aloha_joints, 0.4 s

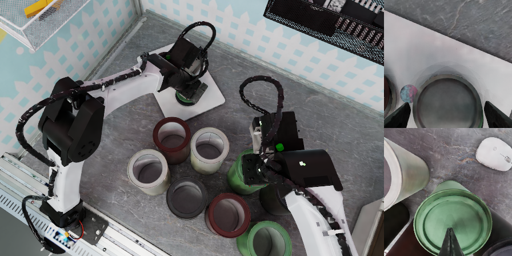R joints 34 107 100 -69 0 0, 335 -77 157, 19 13 -97, 56 -83 0, 0. L joints -10 124 95 -31 0 0, 521 212 48, 47 -8 -88, -18 -98 -1, 94. Camera 135 5 762, 33 17 -93, 48 -88 2
[-0.174, 2.160, 1.653, -0.548, 0.003, 0.007, 0.94, 0.601, 1.869, 1.742, -1.210, 0.003, 0.002, 0.00]

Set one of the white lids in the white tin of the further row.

[-0.174, 2.147, 1.681, -0.586, 0.003, 0.007, 0.83, 0.600, 1.882, 1.915, -1.360, 0.000, 0.000, 0.00]
